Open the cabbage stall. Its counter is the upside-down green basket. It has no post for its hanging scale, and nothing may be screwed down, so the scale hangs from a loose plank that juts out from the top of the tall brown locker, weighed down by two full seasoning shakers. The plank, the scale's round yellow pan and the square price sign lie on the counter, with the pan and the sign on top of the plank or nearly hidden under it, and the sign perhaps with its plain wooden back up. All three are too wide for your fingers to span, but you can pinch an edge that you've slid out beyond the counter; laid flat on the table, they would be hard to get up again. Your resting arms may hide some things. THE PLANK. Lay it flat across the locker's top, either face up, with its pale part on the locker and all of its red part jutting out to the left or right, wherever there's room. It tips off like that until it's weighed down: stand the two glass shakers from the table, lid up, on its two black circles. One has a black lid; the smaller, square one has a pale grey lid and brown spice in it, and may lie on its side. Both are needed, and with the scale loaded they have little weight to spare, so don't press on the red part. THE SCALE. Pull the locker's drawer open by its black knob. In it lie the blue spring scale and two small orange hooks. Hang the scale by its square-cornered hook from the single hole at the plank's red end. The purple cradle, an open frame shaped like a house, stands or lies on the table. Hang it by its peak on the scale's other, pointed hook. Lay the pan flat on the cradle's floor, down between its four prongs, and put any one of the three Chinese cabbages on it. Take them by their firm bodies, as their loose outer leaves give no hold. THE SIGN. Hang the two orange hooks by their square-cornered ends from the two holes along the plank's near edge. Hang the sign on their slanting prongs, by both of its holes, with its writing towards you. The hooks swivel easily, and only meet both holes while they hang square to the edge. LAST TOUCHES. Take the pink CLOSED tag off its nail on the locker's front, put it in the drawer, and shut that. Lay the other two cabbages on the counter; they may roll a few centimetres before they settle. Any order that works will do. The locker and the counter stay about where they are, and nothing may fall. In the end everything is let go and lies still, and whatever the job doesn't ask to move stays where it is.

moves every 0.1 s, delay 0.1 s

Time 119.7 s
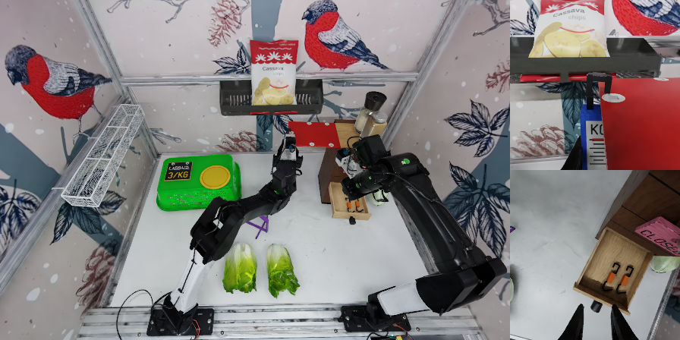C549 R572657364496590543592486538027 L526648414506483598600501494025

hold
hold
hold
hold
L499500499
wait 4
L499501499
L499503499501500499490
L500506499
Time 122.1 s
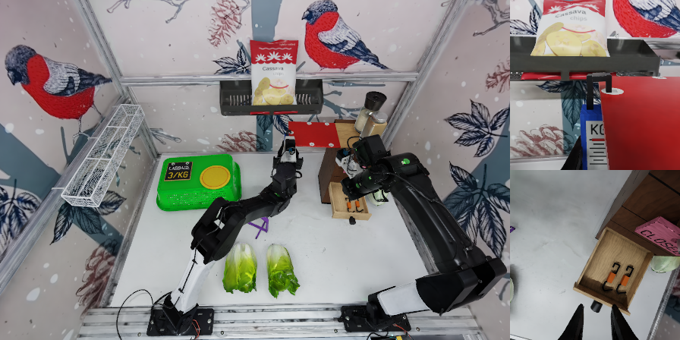C549 R572657364496590543592486538027 L526649413505481598600499495025

L501504501
L501504501
L501504501
L501503501
L501503501
L501503501
L501503501
L501503500
L501503500
L501503501498500501490
L502502501
L502500500
L502497500
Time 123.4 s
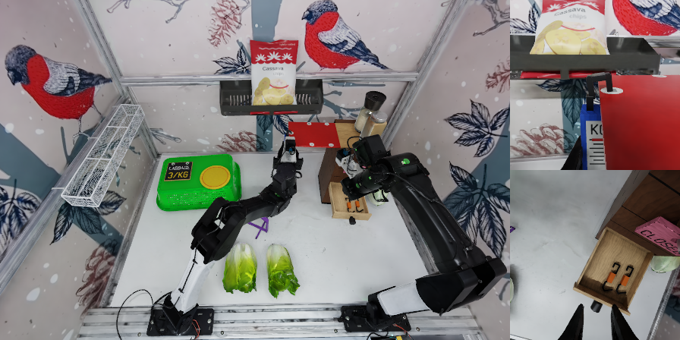C549 R572657364496590543592486538027 L526650413505482598600500495025

L502496500
L502494500
L501494499
L501493499
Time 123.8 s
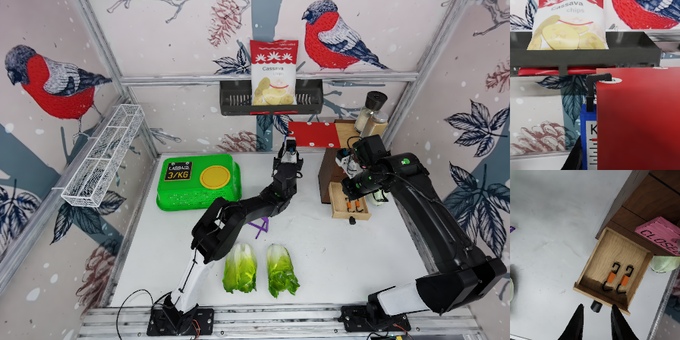C549 R572657364496590543592486538027 L526651413506484599600502495025

L501494499
L501496499
L501496499
L501496499
L501496499
L501495499
L501495499
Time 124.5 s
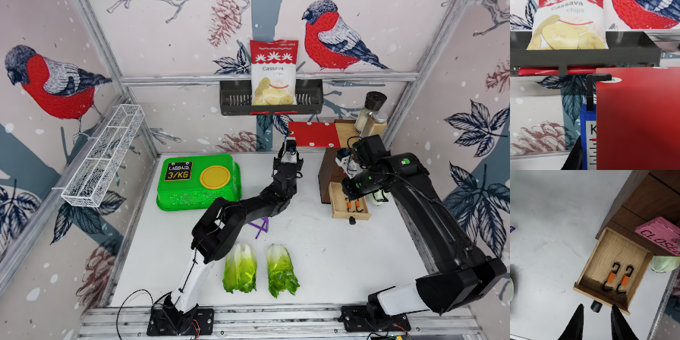C549 R572657364496590543592486538027 L526651414505484599600502495025

L501495499
L501496499
L501496499
L500496499
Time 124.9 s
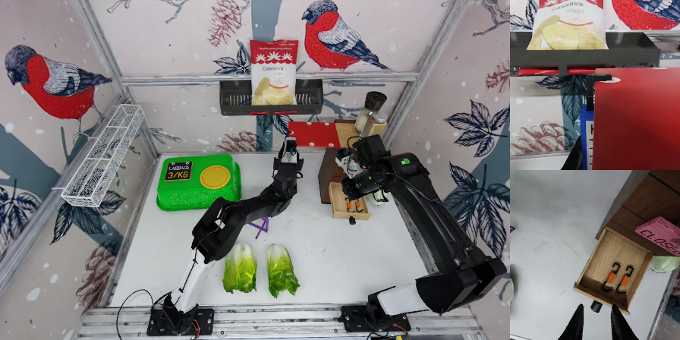C549 R572657364496590543592486538027 L527651413505483598600501495025

L499496500
L499496500
L499496500
L499496500
L499496500501500499518
L499496500501500499518
L499496500501500499516
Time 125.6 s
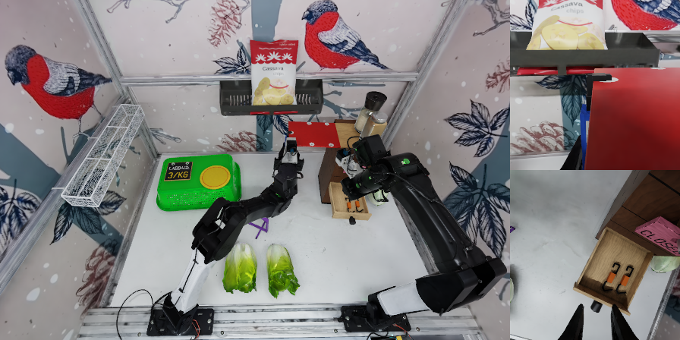C549 R572657364496590543592486538027 L527651413506484598600501495041

L499495500
L498495500
L498495500
L498494499
L497493497502500499500
L495494487502499498500
L494495477503499497500
L494500464502502499500
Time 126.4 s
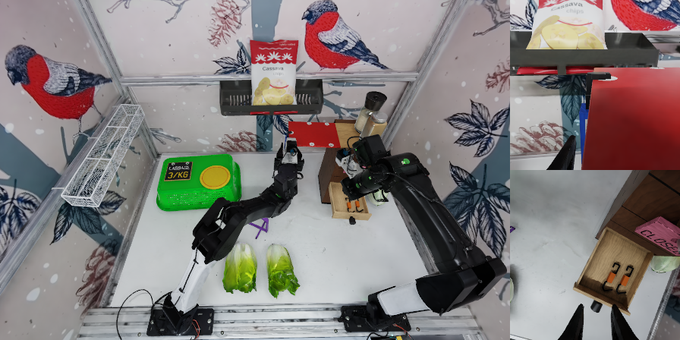C549 R572657364496590543592486538027 L527653412506484598600501494041

L493495455502504499500
L482489455503507500500
L473486459503509500500
L472487469503509501500
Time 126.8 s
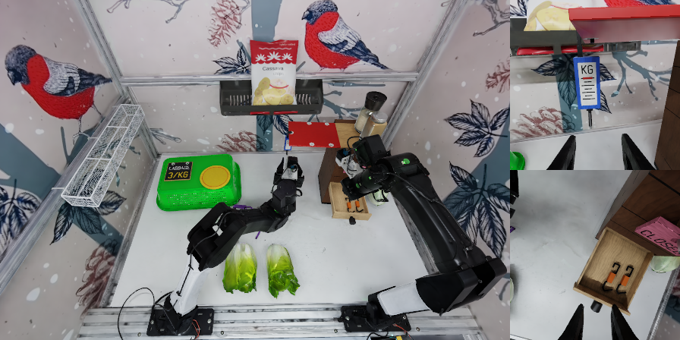C549 R572657364496590543592486538027 L525660397515489598599506486041

L472493473501510502500
L471501476499511504500
L467508474497512506500
L467508474496511505500
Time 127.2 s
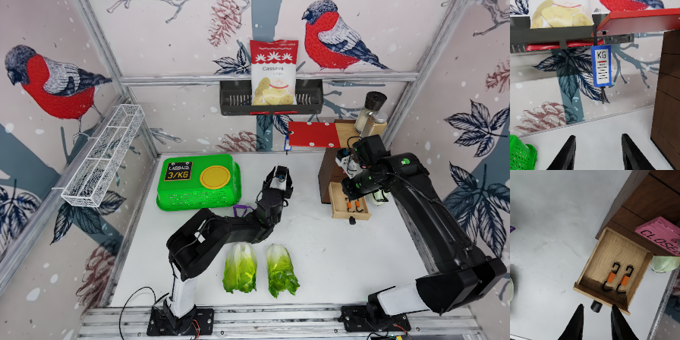C549 R572657364496590543592486538027 L517664390524493597597511477041

L468509473495511505500
L470512472494511505500
L479509479496509504500
L479513480495508504500
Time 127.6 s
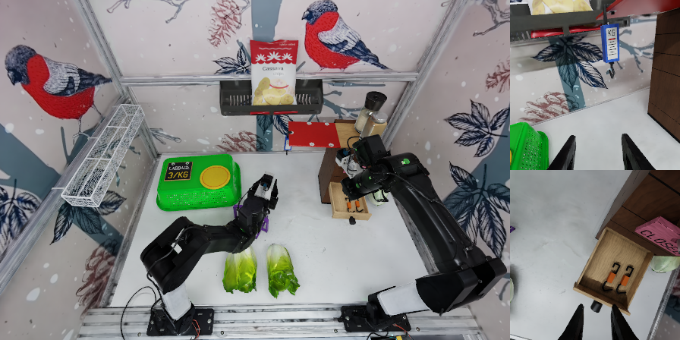C549 R572657364496590543592486538027 L507668382532501595594514468041

L476516478493508504500
L469522474491508505500
L475513480494506503500
L477514479494506502500
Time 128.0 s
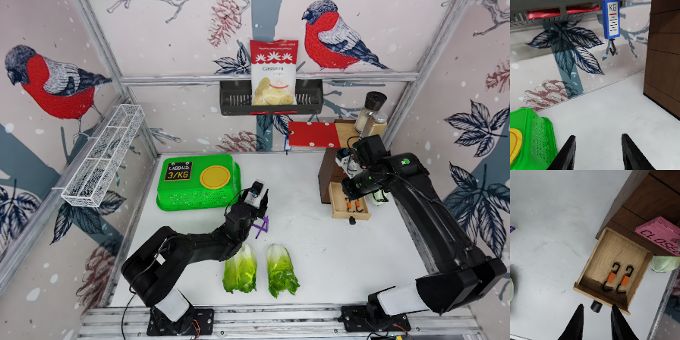C549 R572657364496590543592486538027 L499673376538509592591516461041

L477520476492507503500
L470526471490507504500
L478516478493505502500
L479517479492506501500
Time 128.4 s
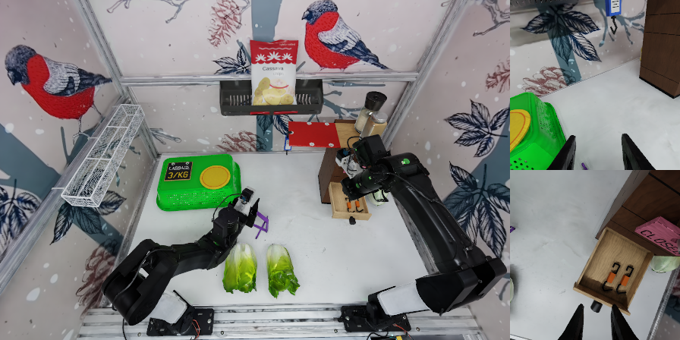C549 R572657364496590543592486538027 L492679370542517589588515456041

L477523478491506500500
L472528477490505501500
L472531483489504500500
L473532490489503499500
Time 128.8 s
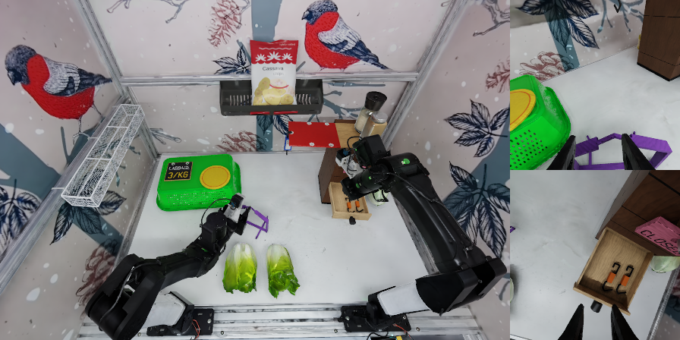C549 R572657364496590543592486538027 L484685366544526586587511452041

L475531494490501499500
L480530496491501499500
L486527498492501499500
L488523500493500499500
